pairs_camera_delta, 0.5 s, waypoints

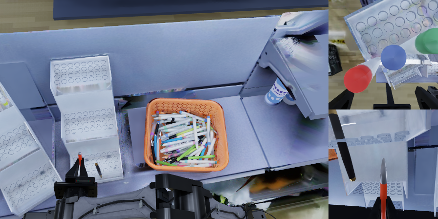R -227 145 769, -8 -71 70, -98 -5 -17, 8. L -467 60 608, -16 10 98, 98 -13 17, 92. Camera 893, 9 -52 -85

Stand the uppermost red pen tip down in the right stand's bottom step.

R: position x=-9 y=+23 z=+30 rotation rx=+0.3 ry=+2.3 rz=-1.9 grip=-8 | L: position x=+0 y=+0 z=+0
